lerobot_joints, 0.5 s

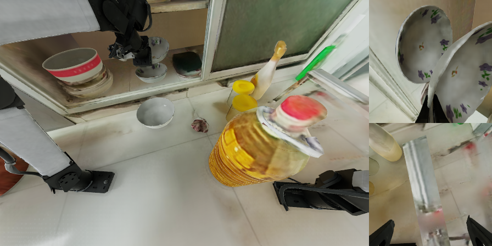R joints -41 90 111 -88 -16 -36, 271 -573 324, 48 -4 -88, -3 -100 3, 92. L joints -29 111 106 -47 -23 -116, 473 207 234, 69 6 -72, 72 6 69, 3. Camera -20 6 459, 56 6 -82, 6 -100 -3
{"right_j1.pos": -41.5, "right_j2.pos": 89.5, "right_j3.pos": 110.8, "right_j4.pos": -87.9, "right_j5.pos": -16.3, "right_j6.pos": -36.4, "right_grip.pos": 100, "left_j1.pos": -29.3, "left_j2.pos": 111.3, "left_j3.pos": 105.9, "left_j4.pos": -46.9, "left_j5.pos": -22.6, "left_j6.pos": -116.1, "left_grip.pos": 3}

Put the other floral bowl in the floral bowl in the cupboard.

{"right_j1.pos": -41.5, "right_j2.pos": 89.5, "right_j3.pos": 110.8, "right_j4.pos": -87.9, "right_j5.pos": -16.3, "right_j6.pos": -36.4, "right_grip.pos": 100, "left_j1.pos": -28.0, "left_j2.pos": 113.3, "left_j3.pos": 101.7, "left_j4.pos": -43.9, "left_j5.pos": -25.9, "left_j6.pos": -116.0, "left_grip.pos": 0}
